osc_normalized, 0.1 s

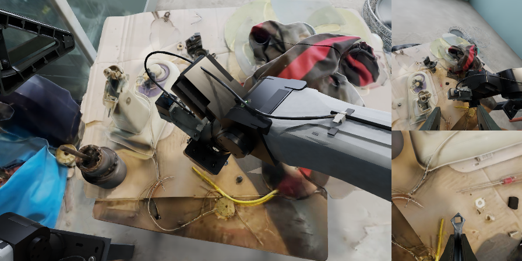R 226 52 64, 12 36 -93, 91 -41 -4, 9. L 221 186 354, 62 -60 -51, -47 -80 36, 44. Camera 53 -3 559, 38 13 -92, 16 -98 -8

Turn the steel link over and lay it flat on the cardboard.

[-0.003, 0.001, -0.037, -0.001, 0.005, 0.007, 0.95, -0.003, 0.000, 0.004, 0.000, 0.000, 0.000, 0.01]
